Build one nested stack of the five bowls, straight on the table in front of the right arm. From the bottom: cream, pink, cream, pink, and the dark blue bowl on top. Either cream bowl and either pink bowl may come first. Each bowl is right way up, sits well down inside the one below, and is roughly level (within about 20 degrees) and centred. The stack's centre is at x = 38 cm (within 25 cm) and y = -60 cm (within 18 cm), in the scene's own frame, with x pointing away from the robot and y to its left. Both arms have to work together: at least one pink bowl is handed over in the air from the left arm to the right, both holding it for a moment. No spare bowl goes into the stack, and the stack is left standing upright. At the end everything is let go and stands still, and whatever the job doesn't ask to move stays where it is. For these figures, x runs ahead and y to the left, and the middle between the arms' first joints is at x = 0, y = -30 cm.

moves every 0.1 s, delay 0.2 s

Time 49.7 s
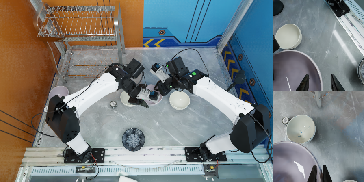C559 R521672360449579533566512574010 L513670335561577481456513411034

R497497500500498502491 L495472499499495502500
R497497500500498502491 L478470501499488502500
R497496500500498502491 L460477502499480502500
R509497500500500502491 L446492504497472503500
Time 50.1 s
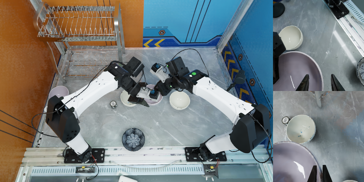C559 R521672360449579533566512574010 L513666335562576482456514411034

R521497501500502502491 L443502508497468503500
R543496502500507502491 L447511513498467504500
R559493503501511503491 L450515518499466504500
R568492501502512503491 L450514524500465504500
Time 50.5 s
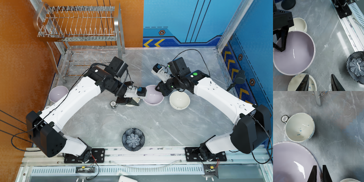C559 R525673360449580533567513573010 L498662334566575493475514404034

R569493499501512503491 L448512527502464503500
R565497498500510502491 L447511528503464503500
R561501497500509502491 L447512527503464504500
R549508495499507502491 L452510526503467504500
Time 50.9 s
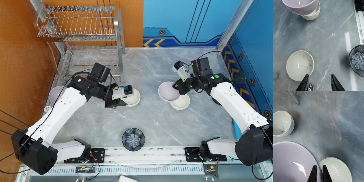C559 R549672363455578544579512560010 L483665338564576512504513401034

R538513494499505503491 L456509525503470504500
R519514494500501503491 L465508521502476503500
R505513496501498503491 L472507517501480503500
R496507499503497503491 L485505509499488501500
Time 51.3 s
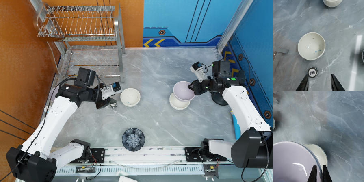C559 R568675363462579549587513548010 L470668343557576530529515406034

R496501503504498503491 L493504503496493500500
R496496504504498503491 L495504502497494500500
R497494504504498503491 L495504502497494500500
R497494503503498503491 L495504503497494501500
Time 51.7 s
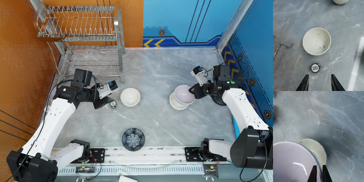C559 R569680361461579547587514548010 L467669344555576534535515408034

R497494502503498502491 L495504503497494501500
R496495502502499502491 L494504503497494501500
R497495502502499502491 L495504503497494501500
R498495502502499502491 L495503503497494501500
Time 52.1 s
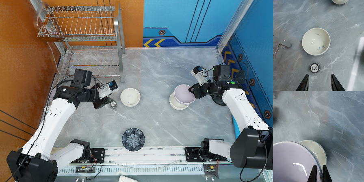C559 R569680362461578548586514549010 L467669344556576533535515408034

R498495501502499502491 L495503504498494501500
R497495501502499502491 L495503504498494501500
R497495501502499502491 L495503504498494501500
R498495501502499502491 L495503504498494501500
R498496501502499502491 L495503504498494501500
R498496501502499502491 L495503504498495501500
R497496501502499502491 L495503504499495501500
R498495502502499502491 L495503503499497501500
R498495502502499502491 L496502503500497501500
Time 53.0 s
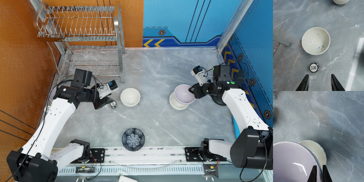C559 R569680362461578548586514549010 L467669344555576533537513408034

R498495502502499502491 L496502503
R497495502502499502491 L497502502
R497495502502499502491 L497502502
R498495501 L497502502
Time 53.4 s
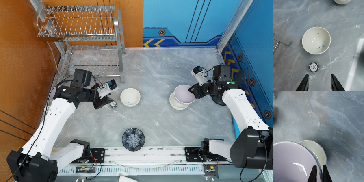C559 R569680362461578548586513549010 L467669344555576534539512409034

R498495501 L497502502
R498495501 L497502502
R497496501 L497502502
R497496501 L498501502
R498496501 L498501502
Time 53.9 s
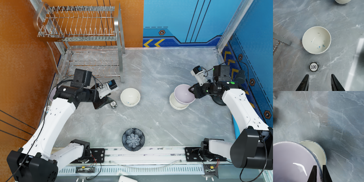C559 R569680362460578548586513549010 L466669344554577534539512409034

R498496501 L499500502
R498496501
R495508505499499502491 L489502504500495501500
R493521510498499501491 L478504507500490501500
R493534511496499501491 L465507512500483500500
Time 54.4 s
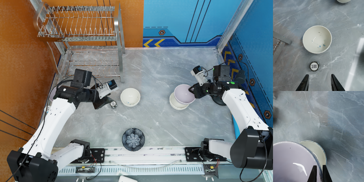C559 R569680362460578549586513549010 L466669344554577534540512409034

R493542510494500500491 L458508514501479500500
R497536508496501500491 L455507516502477500500
R499529508 L454506517503476500500
R500521508 L453506519503476500500
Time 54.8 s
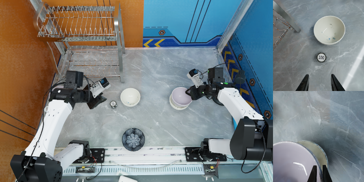C559 R567690363459580543585516550010 L455673348546578542557511418034

R500517507 L452506520503475501500
R500511506 L451506522503475501500
R500507503 L450507523502475501500
R499505501498501500527 L448508524502475501500
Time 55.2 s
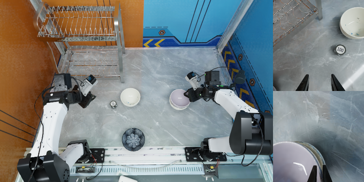C559 R567696365460580544585516550010 L439676352533578554577512437034

R499505501498501500527 L447509524502475501500
R499505500497501500521 L445509525502474501500
R500506499497501500500 L444508525502474501500
R501493500497501499500 L445509525502475501500
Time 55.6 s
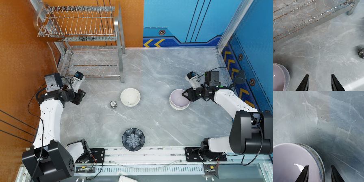C559 R567696365460579546586515550035 L423679358517578560591512460034

R502480502497500499500 L447508525503475502500
R484471504496500499500 L454508523504478503500
R465469504495500499500 L460508521505481503500
R446482499493500498500 L471508517505487503500
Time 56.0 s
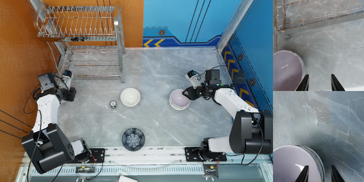C559 R566693367459579546586515550035 L408685364501580560598510484034

R442494498491503497500 L480510512504491502500
R444503501491506496500 L489509507503495502500
R446508505491508495500 L492506505502497502500
R446508508492509494500 L493502505502498502500
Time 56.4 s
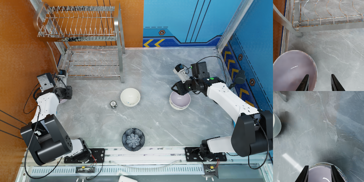C559 R546684368455579543581515557035 L400689367493578562599512497034

R445505510494509494500 L494501504
R445503511495509494500 L495501503
R446505510495508494500 L496501502
R450509509495508494500 L497501502
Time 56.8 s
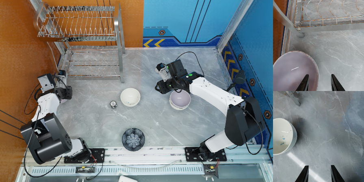C559 R524684369457582538581517556035 L399690368491577563599513498034

R454513507495508493500 L497501501
R466520505495507493500 L497502501
R475524504496507493500 L497501501
R491527503496506493500 L497501501
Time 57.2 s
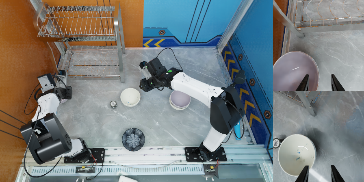C559 R504683371457583536582518555035 L399690368491577563599513499034

R498525503497506494500 L497501502
R503520504499505495500 L497501502
R503517504500504495500 L497501501
R503515503500503495500 L497501502
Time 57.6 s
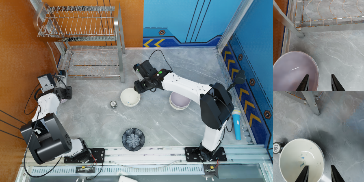C559 R498688370460585534583518552035 L399690368491577563599513499034

R504516502499502495500 L497501502
R504516502499502495500 L497501501
R504516502499502495500 L497501502
R504516502499502495500 L497501502
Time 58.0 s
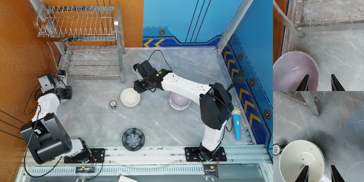C559 R498688371460585535584518552035 L399690368491577563599513499034

R505516502499502495500 L497501502
R505516502499502495500 L497501501
R504514501499502495500 L497501502
R504511501499502496500 L497501501
R504510501500502496500 L498501501
R504510501499502496500 L498501501
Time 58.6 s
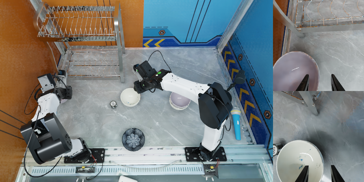C559 R498690371462585535584517551035 L399690368491577563599513499034

R504510501499502497500 L498501501
R503510500499502497500 L498501501
R503510500499502497500 L498501501
R503510500499501497500 L498501501
R504510500499501496500 L498501501
R504510500499501496500
R504510500499501496500
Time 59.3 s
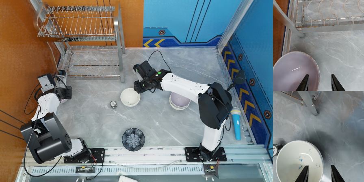C559 R498690371462585535584517551035 L399690369490577563599513499034

R504510500499501496500
R504510500499501496500
R503509500499501497500
R503505499
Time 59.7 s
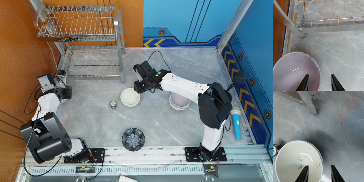C559 R498690371462586535585516551035 L398690369490577563599513499034

R502502499
R502501499
R501501499
R500512497500500499500 L498510499
R499524495501500499500 L496520499
R498532494 L495527498
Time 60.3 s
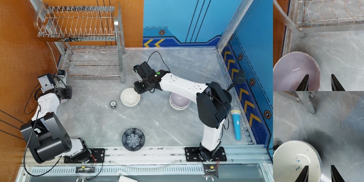C559 R499692372464586535585515550035 L398690369490577563599513500034

R497533496502501501500 L495525500
R495523501503501502500 L496515504503502501500
R494514503504501503500 L497508506504502501500
R494504505504501503500 L499501507504503501500
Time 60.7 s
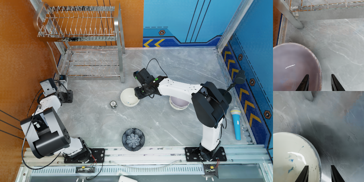C559 R499703368466588534585513551035 L397700367490579560599512502034

R496500504503501503500 L501498506503503501500
R498499503502501502465 L503497505502503500465
R499500502501501501465 L504498503502503500465
R500501501500501501485 L504499502501503500485
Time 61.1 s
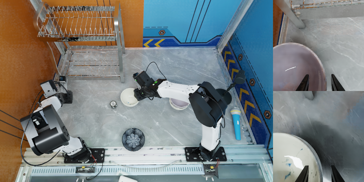C559 R498705369465586536585513551026 L395702367488578562599513502025

R501502500499501500490 L504499502501503500492
R501502500499501500490 L504499501501503500492
R501502500499501500490 L504499502501503500492
R499494502 L503491504
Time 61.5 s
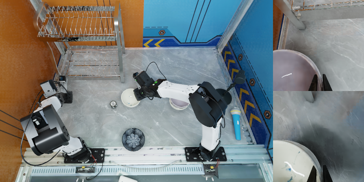C559 R498704369464586537585514551011 L395701368488577562599513502008

R497486504 L502483507
R501469504 L502466507
R505452503 L501449507501503500492
R522440502502500503490 L501433509504503501492
R538432499503500504490 L501423508505503502492
R555433497504500505490 L509432504505503502492
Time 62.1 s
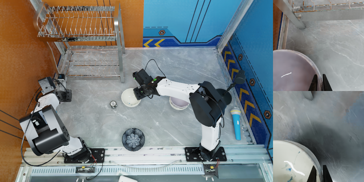C559 R499702369468589534586512550011 L395697368490580559599511502008

R563443493504499505490 L516445500503503501492
R565460487501497503490 L521465496502503501492
R564469484500495502490 L521475497
R562470484500494503490 L514478500503501502492
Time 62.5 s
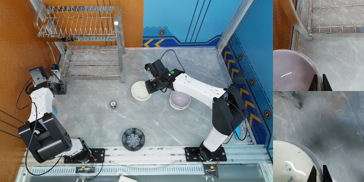C559 R517686369468587538588512546011 L396680369490579561599512501008

R561467484501494503490 L506478503505500503492
R560465483502493504490 L502479504505500503492
R558467482502493504490 L501478505506501503492
R555472480501492504490 L502478506506501503492
